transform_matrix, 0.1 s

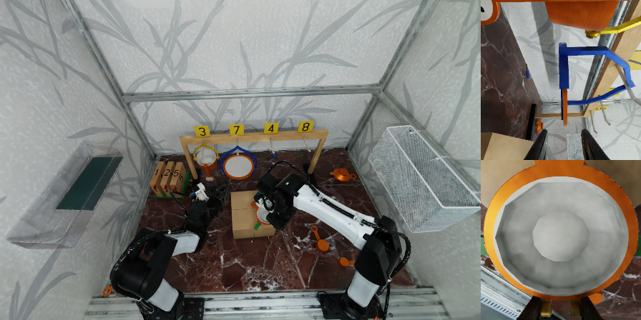R 248 -79 145, -1 0 -100, 74 -68 -1, 31. L 400 123 176, 88 -47 -1, 1 -2 100, 33. Camera -54 50 869, 65 1 -76, -2 -100 -3
right matrix: 0.677 0.736 -0.008 0.248 0.736 -0.677 0.000 -0.079 -0.005 -0.006 -1.000 0.145; gripper: 0.031
left matrix: 0.466 0.007 0.885 0.400 0.885 -0.017 -0.466 0.123 0.012 1.000 -0.014 0.176; gripper: 0.033

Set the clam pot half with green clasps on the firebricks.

right matrix: 0.680 0.733 -0.006 0.245 0.733 -0.680 0.003 -0.081 -0.002 -0.006 -1.000 0.135; gripper: 0.000
left matrix: 0.466 0.007 0.885 0.400 0.884 -0.018 -0.466 0.123 0.012 1.000 -0.015 0.176; gripper: 0.034
